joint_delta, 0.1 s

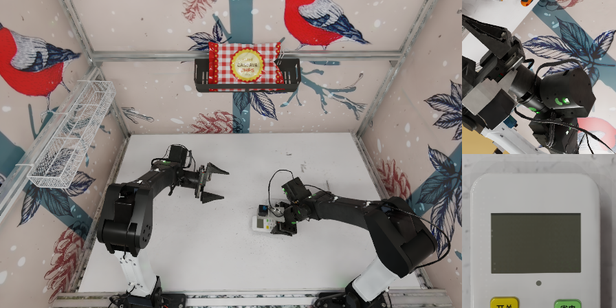R joints 30 96 47 -22 -21 -52, 257 -91 22, 8 47 -88, 99 -9 4, 54. L joints -8 106 68 -32 76 -63, 334 92 170, -6 -97 -23, 66 -21 72, 83. Camera -126 70 885, 64 -1 -77, -1 -100 0

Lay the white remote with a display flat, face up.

R503506498477494495488 L496498496485505497501
